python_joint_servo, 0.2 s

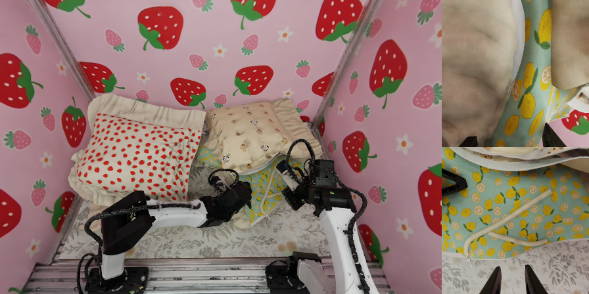R joints -6 53 51 -56 -17 -39, 236 -282 190, 53 23 -81, 56 -81 14, 26. L joints -67 114 71 5 -29 -99, 282 -139 114, 73 -44 -53, 34 -45 83, 56. Camera -123 -48 876, 63 0 -78, -1 -100 0
right.servo_j([-0.100, 0.924, 0.896, -0.985, -0.291, -0.684])
right.gripper.move(0.026)
left.servo_j([-1.161, 1.982, 1.242, 0.082, -0.514, -1.725])
left.gripper.move(0.056)

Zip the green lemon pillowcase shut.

right.servo_j([-0.127, 0.822, 0.862, -1.026, -0.258, -0.774])
right.gripper.move(0.027)
left.servo_j([-1.197, 1.945, 1.193, 0.098, -0.465, -1.800])
left.gripper.move(0.046)
